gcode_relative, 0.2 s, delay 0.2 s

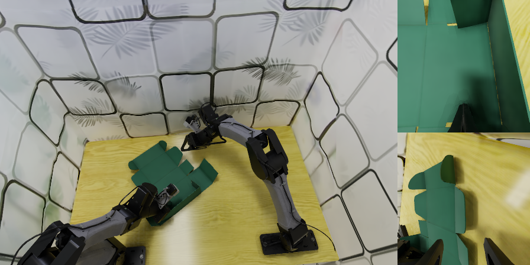R 408 34 60, -3 72 -70, 39 -63 -67, 50. L 183 122 16, 35 -54 -76, -85 -53 -1, 0. Camera -138 15 976, 56 -4 -83, -9 -100 -2

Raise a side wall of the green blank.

T1 G91 G1 X0.0 Y0.0 Z0.0 A0.0 B0.1 C-0.2 S49.6
T2 G91 G1 X0.0 Y0.6 Z0.2
